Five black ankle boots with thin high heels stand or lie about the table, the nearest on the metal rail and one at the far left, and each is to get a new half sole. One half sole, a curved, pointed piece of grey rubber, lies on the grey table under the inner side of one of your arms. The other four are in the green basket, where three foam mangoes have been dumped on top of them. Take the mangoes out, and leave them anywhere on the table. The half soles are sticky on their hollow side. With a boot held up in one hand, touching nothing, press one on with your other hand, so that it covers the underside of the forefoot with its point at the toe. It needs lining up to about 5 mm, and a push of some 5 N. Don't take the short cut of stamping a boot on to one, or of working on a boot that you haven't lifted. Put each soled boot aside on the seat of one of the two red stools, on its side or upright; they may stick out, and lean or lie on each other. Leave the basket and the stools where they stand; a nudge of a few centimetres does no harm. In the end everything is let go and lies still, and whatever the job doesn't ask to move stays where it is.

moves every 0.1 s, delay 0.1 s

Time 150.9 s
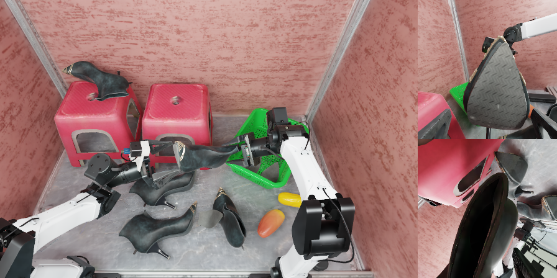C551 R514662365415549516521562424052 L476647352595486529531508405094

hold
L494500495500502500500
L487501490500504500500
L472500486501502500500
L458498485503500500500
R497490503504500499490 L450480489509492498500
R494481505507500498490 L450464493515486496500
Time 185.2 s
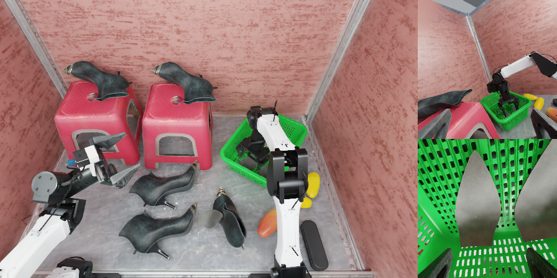C551 R542709387491599493572501431082 L450629345586472542549528418094

R500503500
R500503500
R500503500
R500503500
R500502501
R500502501
R500502501
R500502501
R500502501
R500502501
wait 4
R500502505503501498500
R501503509506501496500
R499503509508501494500
R497500510511500493500
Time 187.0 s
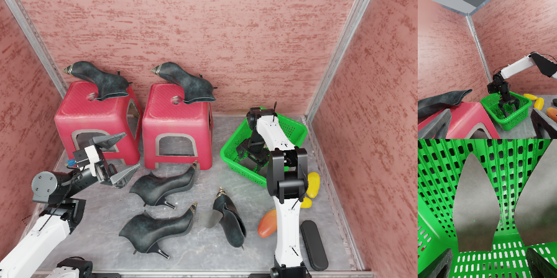C551 R543712387493600493571500430082 L450629345586472542549528418094

R494496510513499492500
R494489511515499492500
R494484514516500491500
R495484514517500491500
R496487513516500491500
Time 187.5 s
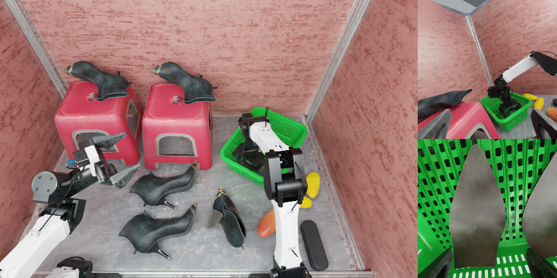C551 R540716387502600501572499431082 L450629345586472542549528418094

R497488512515500491500
R496488513515500491500
R495488512515500492500
R493490508513499494500
R491491507512499495500
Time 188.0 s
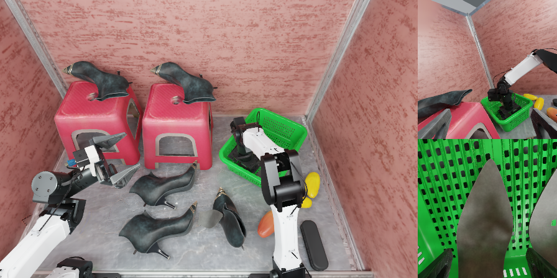C551 R538718387514598513574498433082 L450629345586472542549528418094

R493496506508499498500
R494500506505500501500
R497502505503500502500
R498505505502500502500
R499505503
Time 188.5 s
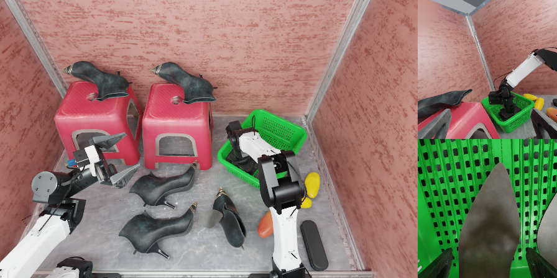C551 R537720387515598516575499433082 L450629345586472542549528418094

R500505502
R500504502
R500502502
R499501502
R499501502
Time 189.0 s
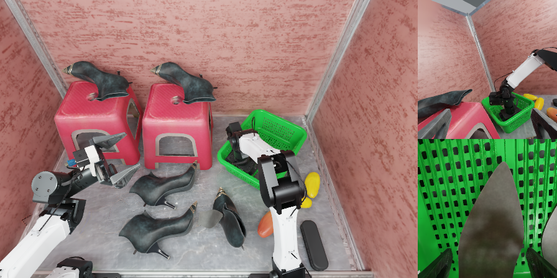C551 R537721388514598517575500433082 L450629345586472542549528418094

R499501502
hold
hold
hold
hold
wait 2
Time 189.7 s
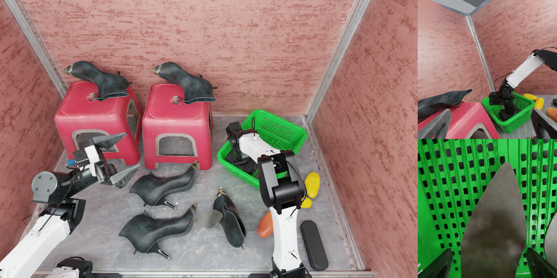C551 R536721388514598517575501433082 L450629345586472542549528418094

R499501494495500503500
R497502489491500505500
R495501487487500509500
R494500485484500511500
R494498485482500513500
R493497485482499514500
R493497485483499514500
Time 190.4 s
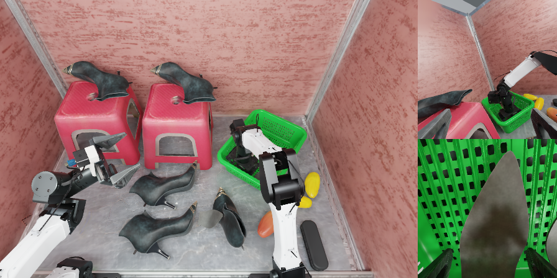C551 R535721387502600504573502432082 L450629345586472542549528418094

R493497485483499513500
R494498487485500511500
R495498490487500510500
R496499492491500507500
R497500494493500505500
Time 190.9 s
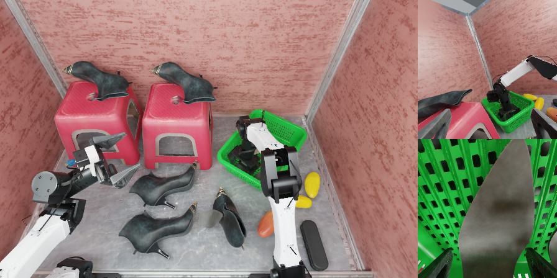C551 R535721387490599492572502431082 L450629345586472542549528418094

R497500494495499504500
R497500495496499503500
R497500495496499502500
R497500495496499502500
R497500495497500502500
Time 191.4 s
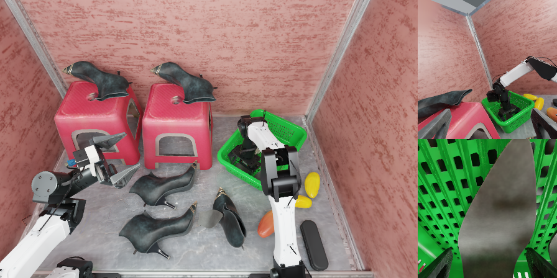C551 R535721386488599490573502431082 L450629345586472542549528418094

R497500495497500502500
R498500495
R499500496
R500500498
hold
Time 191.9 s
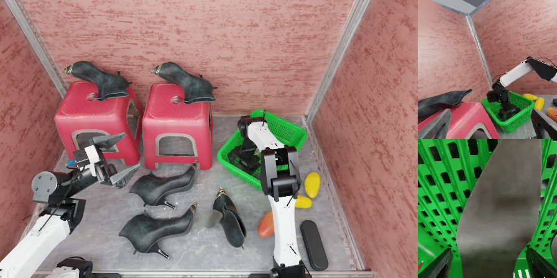C551 R534721385486598488573502431082 L450629345586472542549528418094

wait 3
R501500500
R501499500
hold
hold
R501499500500500499495
R501499500500500499495
R501499501501500499493
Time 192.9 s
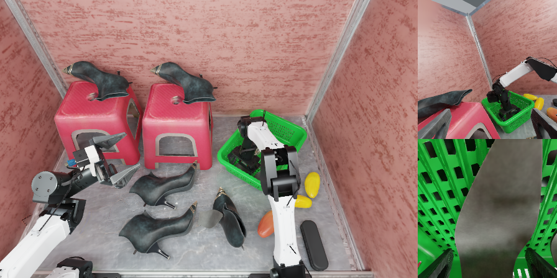C551 R534721385486598487573501431080 L450629345586472542549528418094

R500499501501500500493
R500499501501500500493
R500499501501500500493
R500499501501500500493
R500499501501500500493
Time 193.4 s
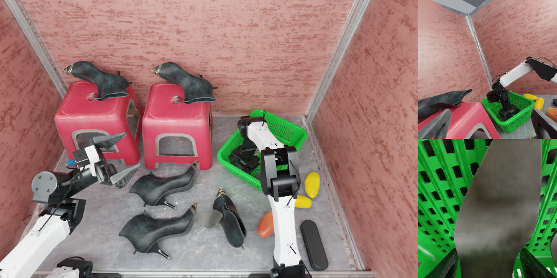C551 R534721385486598487573501431067 L450629345586472542549528418094

R500499501501500500493
R500499501501500500493
R500499501501500500495
R500499501501500500506
hold
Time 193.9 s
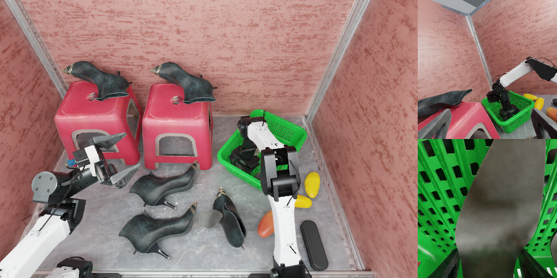C551 R534721385486598487573501431065 L450629345586472542549528418094

hold
hold
hold
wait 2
R503490495497499499500 L506503497497506498500
R506481490494499499500 L513505494493513495500
